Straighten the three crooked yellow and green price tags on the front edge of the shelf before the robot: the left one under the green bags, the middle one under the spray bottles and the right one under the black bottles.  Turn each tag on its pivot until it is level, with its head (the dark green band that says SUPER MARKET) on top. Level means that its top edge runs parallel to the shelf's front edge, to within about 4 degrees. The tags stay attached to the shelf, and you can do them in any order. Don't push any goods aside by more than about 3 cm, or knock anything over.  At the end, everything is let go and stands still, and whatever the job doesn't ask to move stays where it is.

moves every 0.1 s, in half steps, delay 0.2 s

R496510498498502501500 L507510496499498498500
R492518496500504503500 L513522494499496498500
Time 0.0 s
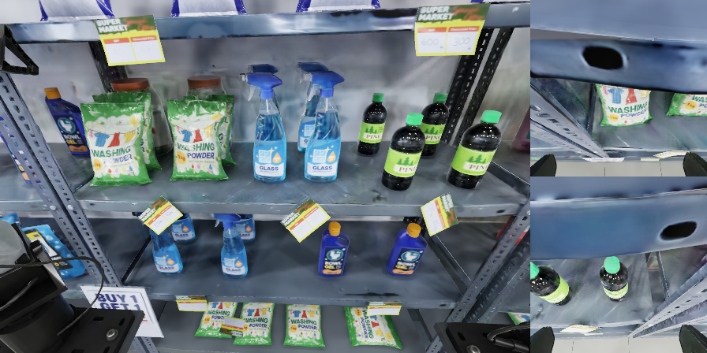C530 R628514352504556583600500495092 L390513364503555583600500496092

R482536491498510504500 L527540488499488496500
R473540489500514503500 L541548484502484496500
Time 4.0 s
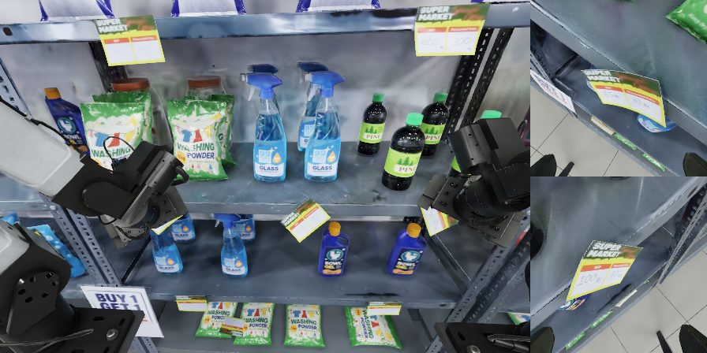C530 R595583347532572561576519438092 L437587354474567569583480551092

R501498502 L504490507
L504492507
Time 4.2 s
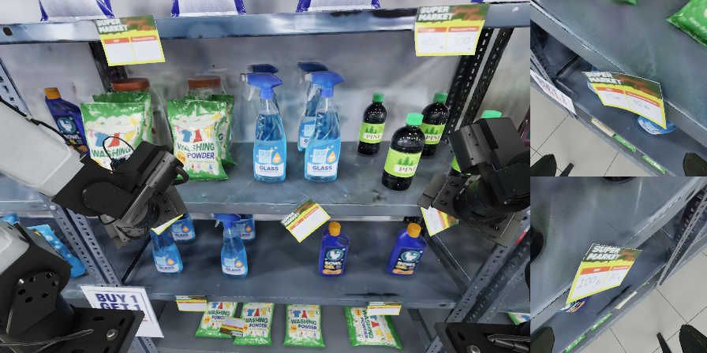C530 R595583347533572561576519437092 L437587354473566570583479552092

L505494506
L504496505
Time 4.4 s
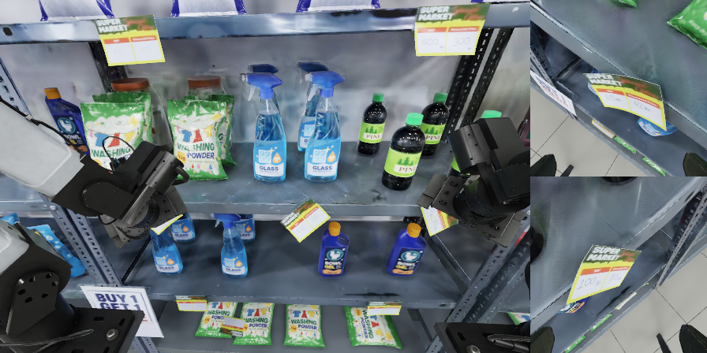C530 R595583347533571562576519437092 L437587354472566570583479552092

L503498503
hold
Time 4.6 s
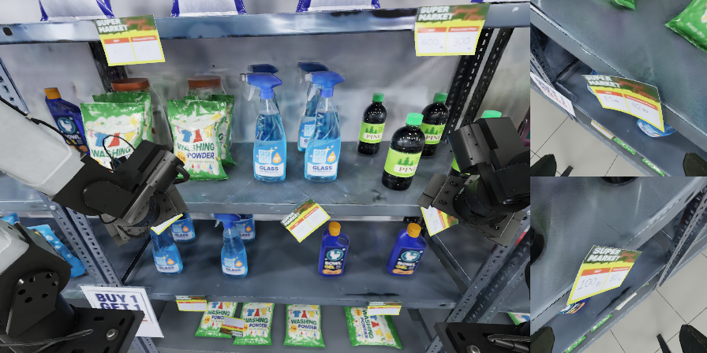C530 R595583347533571562576519437092 L437586355472565570583479552092

hold
hold
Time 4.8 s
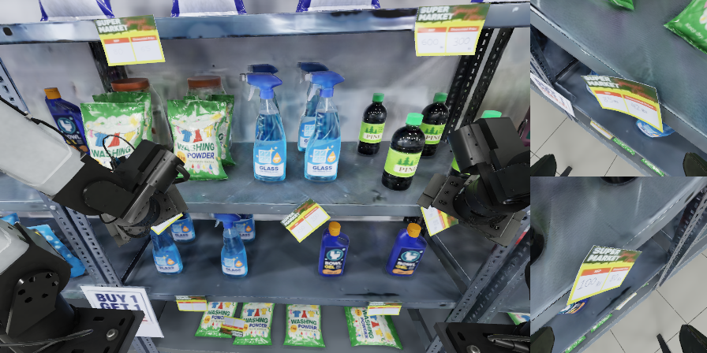C530 R595583347533571562576519437092 L437586355472565571583479552092

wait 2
R502498506 L501504504
R507498512503500500500 L502508509
R512498524506498498500 L500518516
R517498530506498495500 L499526521
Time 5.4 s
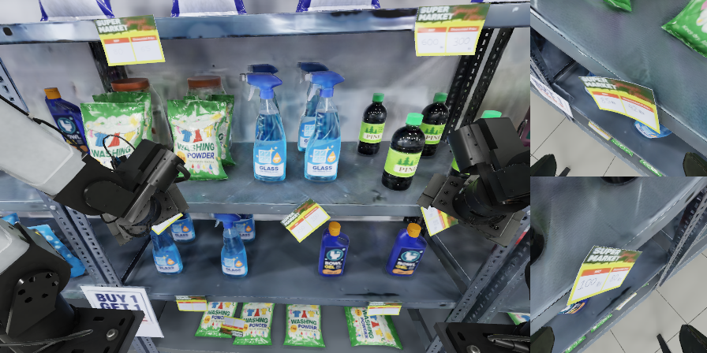C530 R595583347534571562575519437092 L438586356473565571583478552092

R515508524502494496500 L496534521497502503500
R514516520497494497500 L494538521
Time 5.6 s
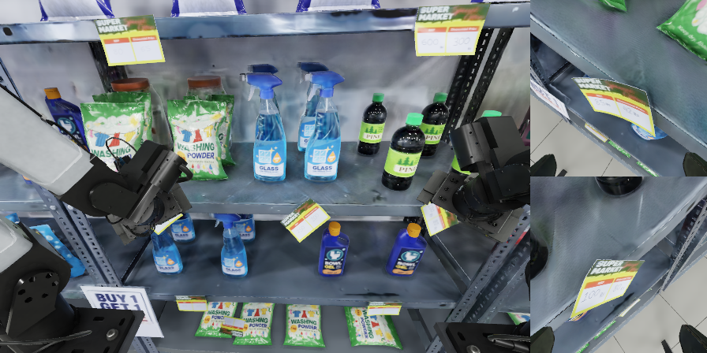C530 R597582350535568564574521437092 L439587358473564572583476551092

R506524511493494501500 L489540512493502504500
R500532503490492503500 L488540504490502503500
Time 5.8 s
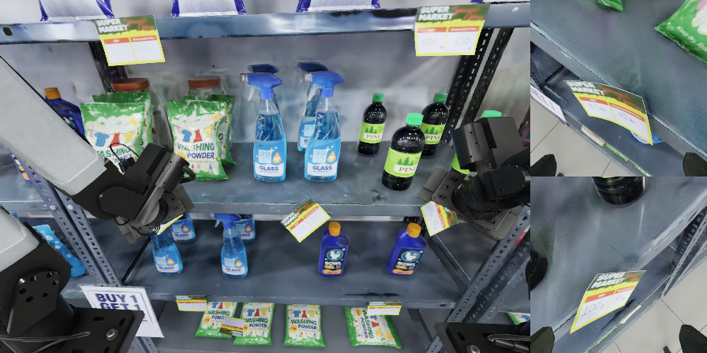C530 R599582353536567565574522437092 L439589360473563573582475551092

R494530502491494505500 L487536500487502500500
R493534501489494506500 L486534496486502499500
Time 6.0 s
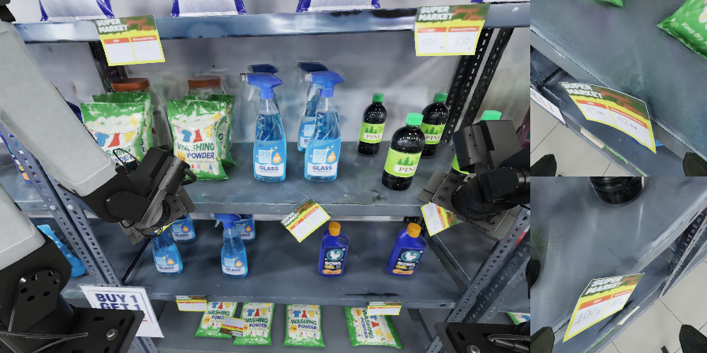C530 R599584353536568564575520436092 L439592362473563573582476551092

R489540499488494507500 L489532496487502497500
R484544500488494507500 L493534495489502496500
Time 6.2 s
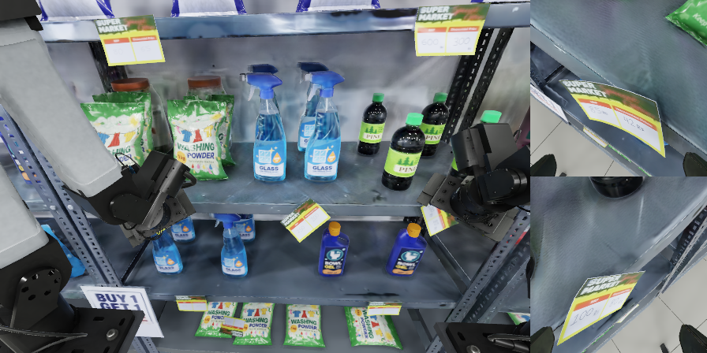C530 R599587353535569563575520436092 L438594362473565571582478552092

R486546501491496508500 L495540497489502496500
R487548500491498508500 L493546495490502498500
